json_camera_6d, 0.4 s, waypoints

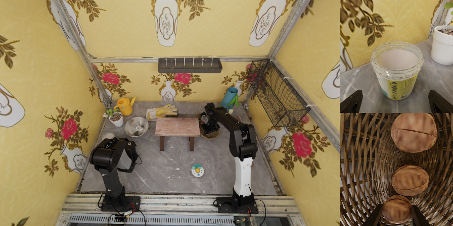R 270 135 991, 0 58 81, 93 -29 21, 37. L -360 208 923, -79 -31 53, 59 -63 51, 88. Camera 890, -2 -63 -77
{"right": {"position": [0.270, 0.135, 0.991], "rotation": [-0.358, -0.759, 0.543, 0.934, -0.290, 0.210], "gripper": 0.037}, "left": {"position": [-0.360, 0.208, 0.923], "rotation": [-0.177, -0.716, -0.676, 0.589, -0.627, 0.510], "gripper": 0.088}}

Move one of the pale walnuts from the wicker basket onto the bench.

{"right": {"position": [0.273, 0.136, 0.985], "rotation": [-0.368, -0.749, 0.550, 0.929, -0.317, 0.189], "gripper": 0.032}, "left": {"position": [-0.359, 0.208, 0.923], "rotation": [-0.181, -0.713, -0.678, 0.584, -0.632, 0.509], "gripper": 0.088}}
